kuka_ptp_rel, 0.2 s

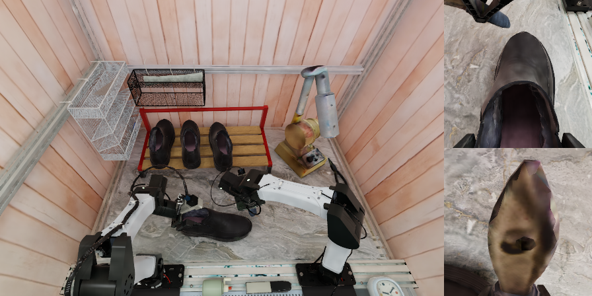R joints 57 105 82 -65 21 44, 241 -46 101, 32 -16 -93, 18 -96 23, 33. L joints -3 73 38 -53 57 84, 177 154 118, -1 -84 -54, -100 -1 3, 67. Camera -120 78 871, 64 -2 -77, -1 -100 1

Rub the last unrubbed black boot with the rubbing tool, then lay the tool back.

R: PTP_REL {A1 0.65, A2 2.98, A3 0.04, A4 1.66, A5 1.33, A6 -1.23}
R: GRIP(0.0)
L: PTP_REL {A1 -0.08, A2 0.08, A3 0.34, A4 -0.42, A5 -0.14, A6 0.24}
L: GRIP(26.2)
